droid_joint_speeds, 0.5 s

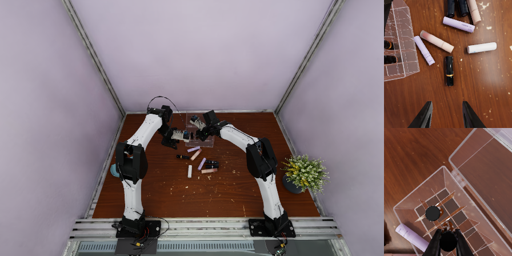R joints 32 128 106 -28 -14 -17, 489 21 80, 41 51 -75, 78 -62 0, 18. L joints -15 120 110 -79 22 87, 380 140 124, -7 -37 -93, -98 21 -1, 40. Camera -116 46 872, 64 1 -77, -1 -100 -2

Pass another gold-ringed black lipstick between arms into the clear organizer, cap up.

[0.00, 0.00, -0.01, 0.00, 0.00, 0.00, 1.00, 0.00, 0.00, 0.00, 0.00, 0.00, 0.00, 0.56]
